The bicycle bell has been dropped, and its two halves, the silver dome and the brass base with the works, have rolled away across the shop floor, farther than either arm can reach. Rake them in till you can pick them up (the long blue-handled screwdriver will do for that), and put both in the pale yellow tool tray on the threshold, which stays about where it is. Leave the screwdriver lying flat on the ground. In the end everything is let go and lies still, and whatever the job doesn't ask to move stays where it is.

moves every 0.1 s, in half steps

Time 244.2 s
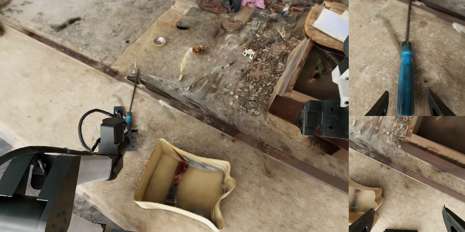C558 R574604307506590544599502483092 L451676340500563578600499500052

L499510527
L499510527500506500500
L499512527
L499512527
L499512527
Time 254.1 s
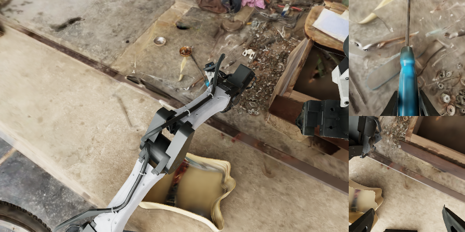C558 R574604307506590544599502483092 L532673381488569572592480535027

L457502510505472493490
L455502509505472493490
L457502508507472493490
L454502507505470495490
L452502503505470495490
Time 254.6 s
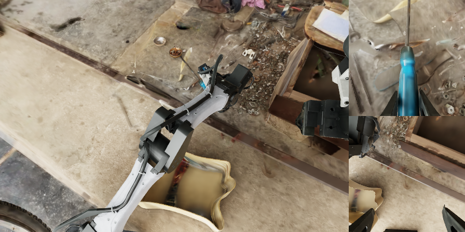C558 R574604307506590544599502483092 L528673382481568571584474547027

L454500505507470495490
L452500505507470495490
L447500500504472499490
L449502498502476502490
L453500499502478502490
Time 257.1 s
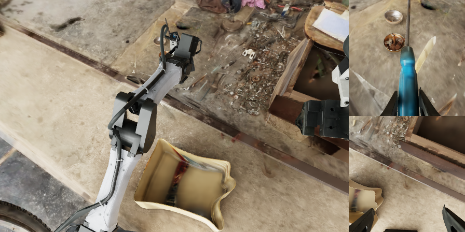C558 R574604307506590544599502483092 L497662409491562578598491519027

L449466532502530512490
L447464533504534511490
L438466535505538513490
L450472524502532510490
L445476519502532512490
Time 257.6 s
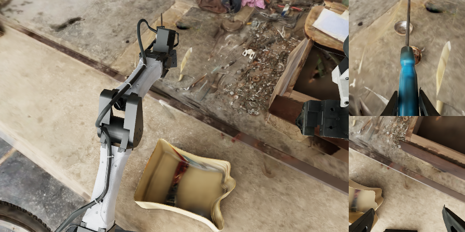C558 R574604307506590544599502483092 L481661417496562578600499506027

L447476519502534512490
L441476520503538514490
L454472515504532511490
L448474514506532511490
L445478511506536511490
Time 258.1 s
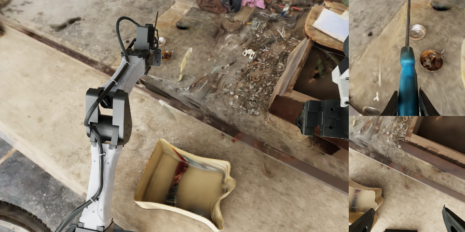C558 R574604307506590544599502483092 L467661421501562579599508493027

L436484506505540513490
L448480504504532509490
L446472505506532511490
L448470506508536511490
L442474507509540513490
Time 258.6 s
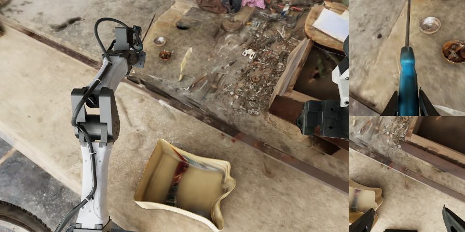C558 R574604307506590544599502483092 L452663422507563577597515479027

L454474505510534508490
L450480504508534511490
L451486499509538513490
L445494499507544515490
L438504494505544517490
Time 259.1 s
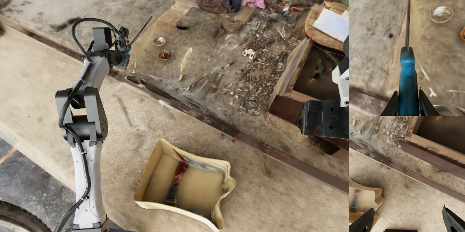C558 R574604307506590544599502483092 L437663422512563577591524466027

L441512491503542516490
L457514490503538514490
L476508492504536511490
L495496497507530507490
L506496499506526501490
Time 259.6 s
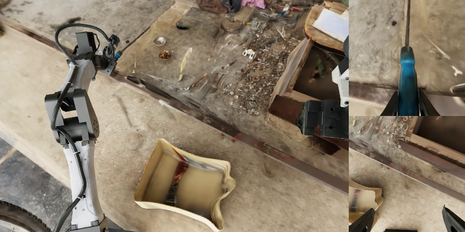C558 R574604307506590544599502483092 L426668420516566573583531453027

L510502498504520497490
L509508496503518495490
L507512495501514496490
L505512493501514496490
L503518493499512494490
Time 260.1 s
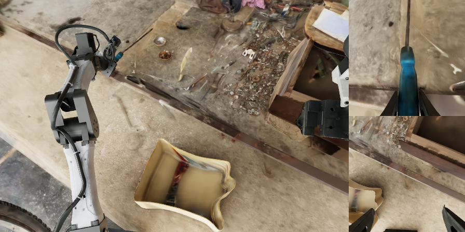C558 R574604307506590544599502483092 L426669420518566573580533450027

L504524491499512494490
L504524491499512494490
L507516493501512494490
L507514493501512494490
L506514491498512492490
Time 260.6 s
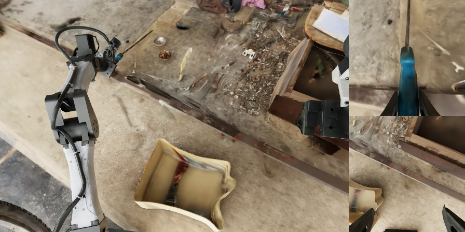C558 R574604307506590544599502483092 L426670420518567572580533450027

L506514491498512492490
L509514492498510492490
L507512493499508494490
L509508494499508494490
L508504498501506496490
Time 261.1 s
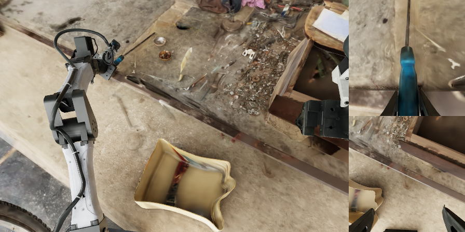C558 R574604307506590544599502483092 L426672419523567571579530446027

L504498501
hold
hold
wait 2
L507508495496502501490
L515516491494504499490
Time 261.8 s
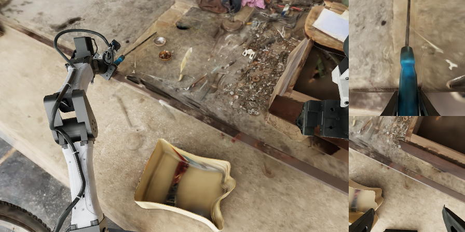C558 R574604307506590544599502483092 L426672419525566571578530445027

L524516487494512499490
L534516485496518499490
L540510486498522498490
L546506485498526500490
L548500484498528500490
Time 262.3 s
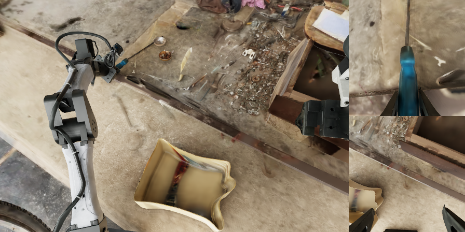C558 R574604307506590544599502483092 L429674417531567567573528438027

L548498483500528500490
L549496482502530500490
L551494482502530500490
L555488479502532500490
L557486479502532500490
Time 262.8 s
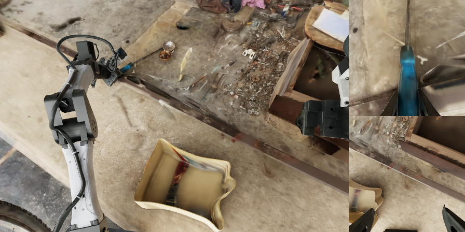C558 R574604307506590544599502483092 L434677413541568561564526428027

L559484478504532501490
L561480478504534501490
L562476475504534499490
L566476473502534500490
L568474472502534500490
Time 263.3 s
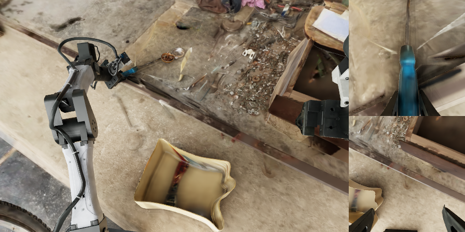C558 R574604307506590544599502483092 L437677410548568555554527420027

L568474470504536499490
L568474470504536499490
L569474468504536499490
L569474468504534497490
L567474468504534499490
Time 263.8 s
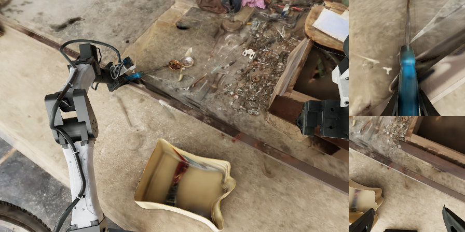C558 R574604307506590544599502483092 L442677406557568547540527412027

L564476465504534497490
L562474463504534499490
L560474462504534499490
L557476460504534499490
L555476461506534499490
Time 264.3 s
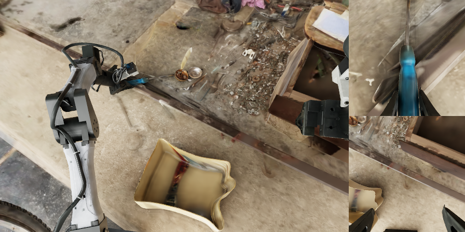C558 R574604307506590544599502483092 L448677399565568535524526406027

L555474461506534499490
L553476459506534499490
L553476459504534499490
L548474464506530499490
L544474473506526499490
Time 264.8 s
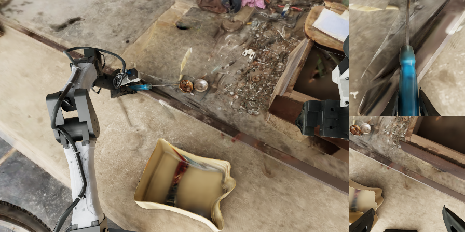C558 R574604307506590544599502483092 L451677393570567525510525404027

L534472495506512499490
L525468513506500499490
L519468525504490499490
L514466532502482498490
L520468531493474497490
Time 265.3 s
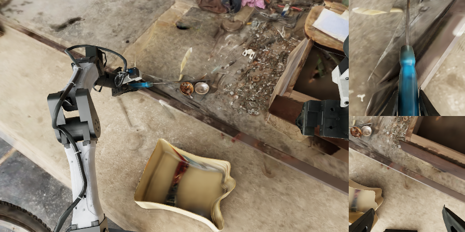C558 R574604307506590544599502483092 L452677396569566529513529405027

L528468529487470496490
L545468532482464493490
L556464538480458492490
L562468537477454488490
L562472537475450485490
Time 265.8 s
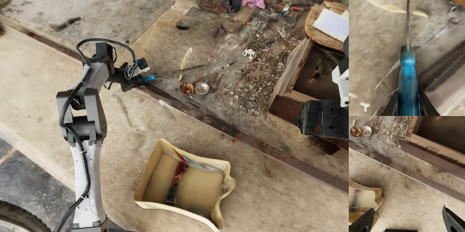C558 R574604307506590544599502483092 L459677403564567539534521408027

L560478535474450483490
L555484532474452483490
L541488522479462488490
L536494519484466489490
L532498520488470492490
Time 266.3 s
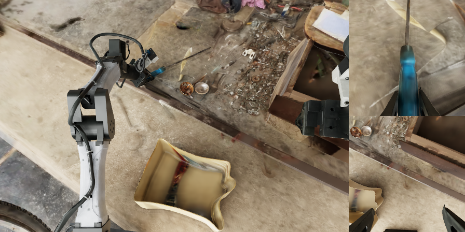C558 R574604307506590544599502483092 L467676408559566546555509417027

L531506514486474493490
L532514506484478493490
L530516506487482494490
L528514507489484496490
L526508509491484496490
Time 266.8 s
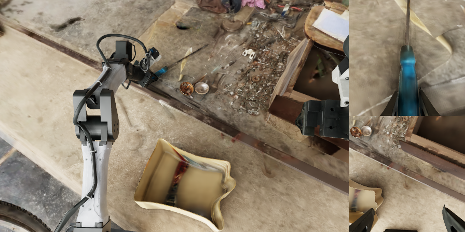C558 R574604307506590544599502483092 L471679409557567548564500423027

L529500511495486497490
L529498511495488497490
L526500507496492499490
L520500506498494498490
L518498507
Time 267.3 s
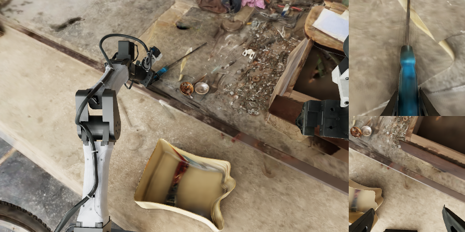C558 R574604307506590544599502483092 L472679410556567549568498427027

L519498504
L519500504
L519500504
L517500503
L515498501
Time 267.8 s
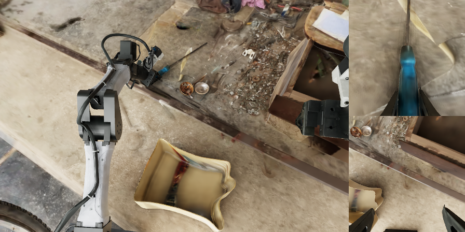C558 R574604307506590544599502483092 L474679410555567550569497427027

L508498500
hold
L496498503
L496498503
L496498501
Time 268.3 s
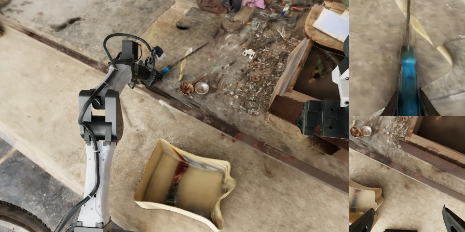C558 R574604307506590544599502483092 L475679411555567550569497427027

L496498501
L496498501
L496498501
L496498501
L496498501
L496498501
L496498501
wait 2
L498498500500500500519
L500498500500500500519
L500498500500500500516
L500504498
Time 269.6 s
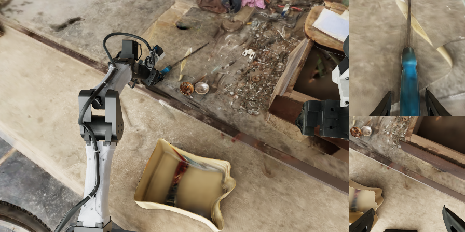C558 R574604307506590544599502483092 L475678411555567550569497427044

L500504498
L500504498
L500476502504500501516
L503448506508500500516
L528420497513504502530
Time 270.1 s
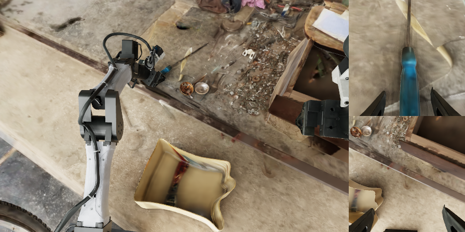C558 R574604307506590544599502483092 L475678411555567550569497427065

L553390490517508503523
L578384481517512505510
L592392472515514505500
L589418464509514506500
L557450468504508507500
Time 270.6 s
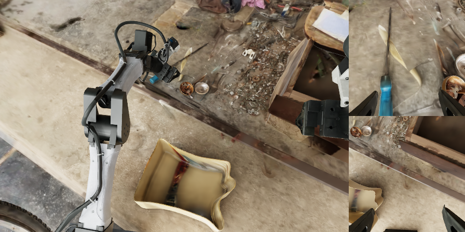C558 R574604307506590544599502483092 L491666407558565549562503422082

L551462470504508507500
L555460469506508509500
L566454465506510509500
L559448470507510507500
L563450469509512506500
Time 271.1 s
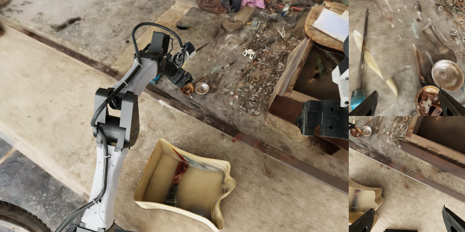C558 R574604307506590544599502483092 L503667401558569543557503418082

L560450474511510506500
L558450474511510506500
L558450474511510506500
L551450478511508504500
L538448486511506504500
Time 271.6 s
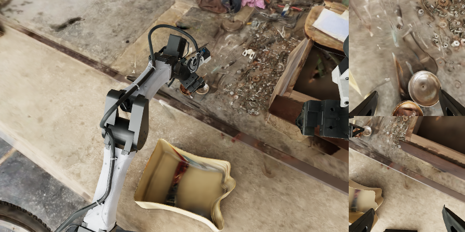C558 R574604307506590544599502483092 L515668396559571539551505414082

L527448491511504502500
L524446495513504502500
L522448498513504502500
L522448498513504502500
L522450498512504500500
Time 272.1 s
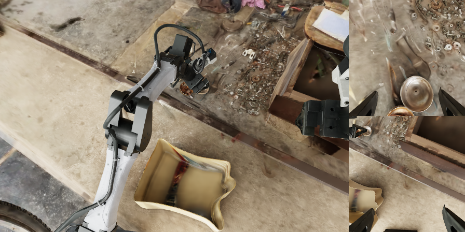C558 R574604307506590544599502483092 L519666394558572538549507413082

L522456496510504500500
L520458496508504500500
L516458499510504500500
L511462502510502500500
L506470501508502500500
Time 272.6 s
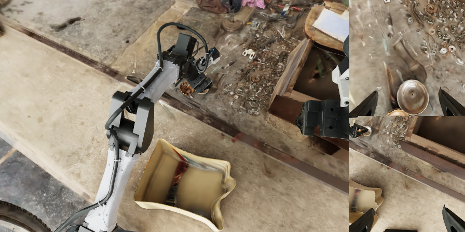C558 R574604307506590544599502483092 L521665393559572538548508412082

L504470501508502500500
L506470501508502500500
L506470501508502500500
L506470501506502501500
L504470501506500499500
L502472502506500499500
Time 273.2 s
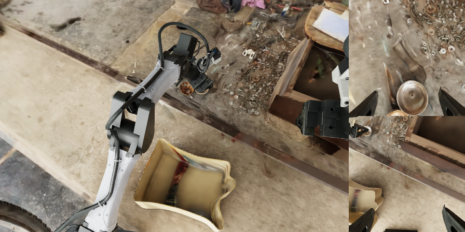C558 R574604307506590544599502483092 L522664393558571539547509412082

L500476502
L500484500
hold
L500506498
L500506498
L500506498
L500506498
L500506498
L500506498
L500506498
L500506498
L500506498
L500506498
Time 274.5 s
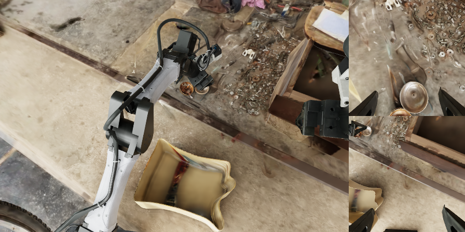C558 R574604307506590544599502483092 L522661394559570540547511412082

L500506498
L500504500
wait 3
L500522500496500501500
L502544500494500501500
L502560498492500502500
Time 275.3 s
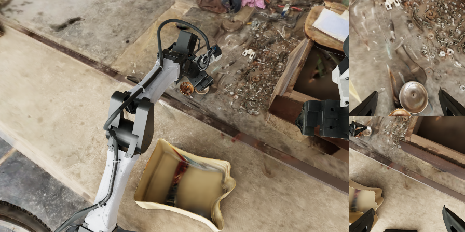C558 R574604307506590544599502483092 L522661394559570540547511412082

L501576496488500502500
L500588490484500503500
L500594490482500503500
L500592488483500505500
L500586488485500505500
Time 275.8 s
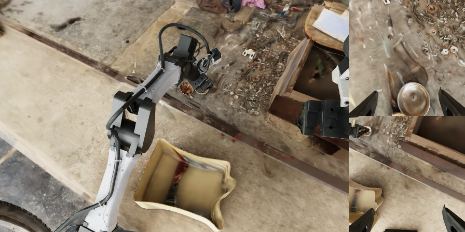C558 R574604307506590544599502483092 L522665394558571540547510412082

L500578488484500503500
L498574488486500503500
L498578488484500503500
L496580489484500503500
L496576489484500503500
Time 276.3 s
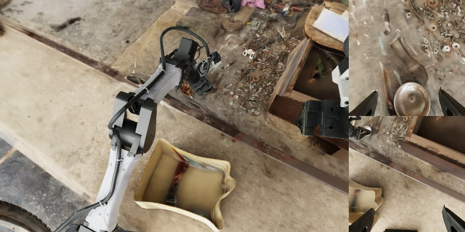C558 R574604307506590544599502483092 L522670394558572538547509412082

L498566490486500503500
L498558490488500502500
L498554490488500502500
L498552490488500502500
L498552492488500502500
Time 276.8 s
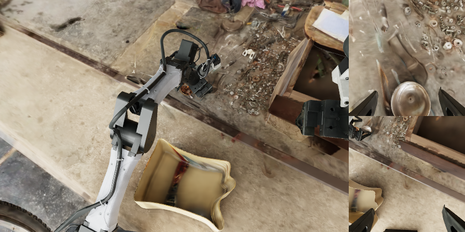C558 R574604307506590544599502483092 L522672393557573537546508412082

L499544494490500502500
L502520498
L503494504
L503484506
L503488504
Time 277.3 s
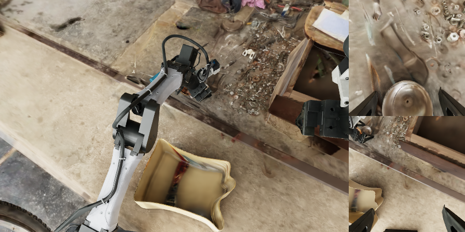C558 R574604307506590544599502483092 L522678392556576534546505412082

L502494502
L500496500
hold
hold
hold
L498500498500500500460
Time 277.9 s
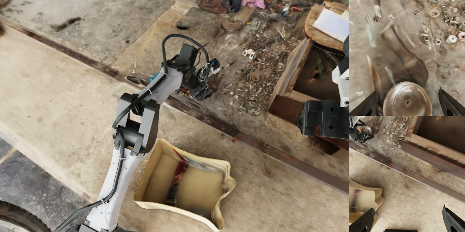C558 R574604307506590544599502483092 L522677392557575534546505412071

L498500500500500500460
L498500498500500500475
L498500498500500500479
L498500498500500500479
L498500498500500500479
L500468502506500497490
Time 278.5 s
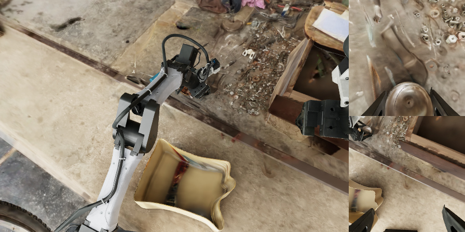C558 R574604307506590544599502483092 L522677392557575534546505411057

L503434504511500496490
L498392492515496493490
L495350485521492492490
L498358492521492492490
L493378477516488497490
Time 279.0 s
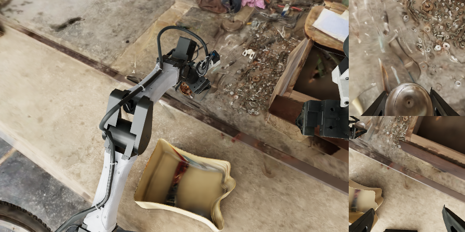C558 R574604307506590544599502483092 L521663389559571539549508413057

L484422452507482503490
L476450431499478506490
L482454451501480506490
L479444453503478504490
L473440448503476504490
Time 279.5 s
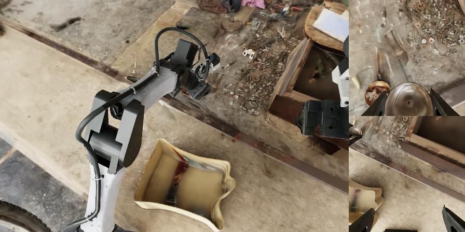C558 R574604307506590544599502483092 L518658376553574541556505417057

L469440435501474506490
L477442454505478503490
L476444452505476503490
L469452445501474504490
L466454433499472506490
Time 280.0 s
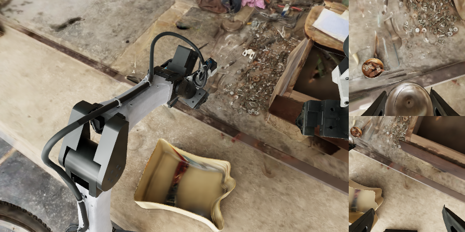C558 R574604307506590544599502483092 L513651362546577544566504425057

L474454450503478504490
L472452450503476504490
L466458443501474504490
L464458432499472506490
L472458450501476504490
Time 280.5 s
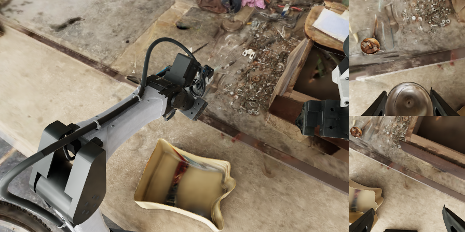C558 R574604307506590544599502483092 L509645348539580545574502432057

L470458451503476504490
L464464444501474504490
L461466428497472505490
L470464451503476504490
L470472451502474502490
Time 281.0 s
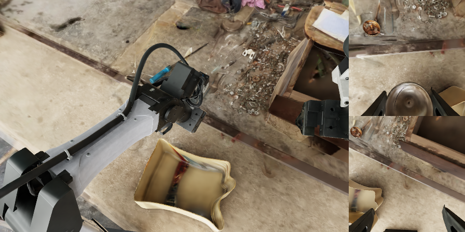C558 R574604307506590544599502483092 L505640335533582546581500441057

L464486442501474504490
L459492427499474504490
L468486449503478504490
L466492452503476504490
L464502444503476504490
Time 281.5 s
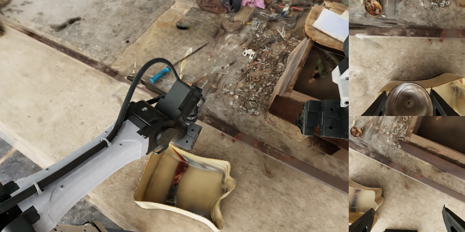C558 R574604307506590544599502483092 L501640320527585545587499450057

L459510428501476504490
L466500450503478504490
L467510458505478503490
L466526454503476504490
L465534448503478504490
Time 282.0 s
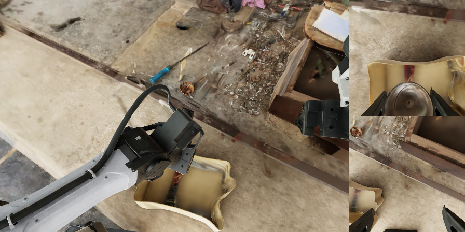C558 R574604307506590544599502483092 L496645306522587544591498458057

L473544469504480501490
L480558490507484503490
L482556502507488505490
L482562503507492507490
L487570507507494507490
